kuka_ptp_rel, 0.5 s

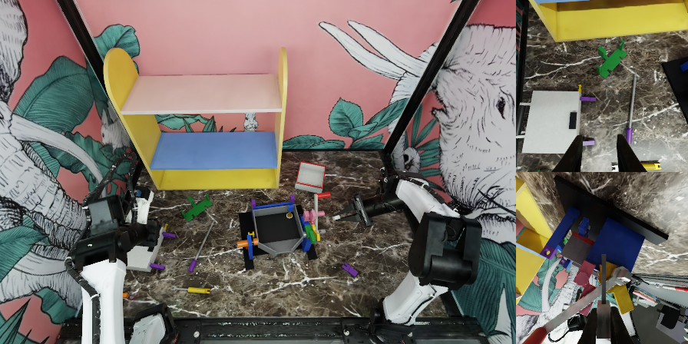R joints -10 99 74 -75 -54 44, 299 -221 157, 2 81 -59, -86 -28 -42, 10. L joints 19 51 56 -58 16 20, 238 335 222, 64 -7 -77, -11 -99 1, 30. Camera -112 36 878, 64 0 -77, -1 -100 0

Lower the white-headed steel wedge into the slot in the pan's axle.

R: PTP_REL {A1 3.46, A2 -3.58, A3 -2.56, A4 1.02, A5 -2.63, A6 10.61}
R: GRIP(0.0)
L: GRIP(30.3)
